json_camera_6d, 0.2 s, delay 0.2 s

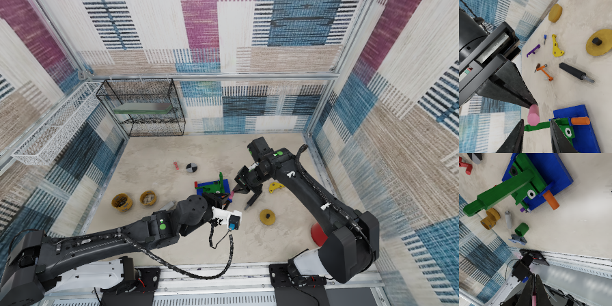R 22 139 654, -62 52 59, 68 73 7, 3. L -9 162 616, 66 -22 72, -2 95 32, 27. Camera 794, -1 -62 -78
{"right": {"position": [0.022, 0.139, 0.654], "rotation": [0.396, -0.449, 0.801, 0.682, 0.728, 0.072], "gripper": 0.003}, "left": {"position": [-0.009, 0.162, 0.616], "rotation": [0.749, 0.224, -0.624, -0.021, 0.949, 0.316], "gripper": 0.027}}

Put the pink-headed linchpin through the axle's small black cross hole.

{"right": {"position": [0.021, 0.139, 0.655], "rotation": [0.396, -0.448, 0.802, 0.683, 0.728, 0.069], "gripper": 0.000}, "left": {"position": [0.000, 0.157, 0.623], "rotation": [0.738, 0.226, -0.636, -0.008, 0.945, 0.327], "gripper": 0.028}}
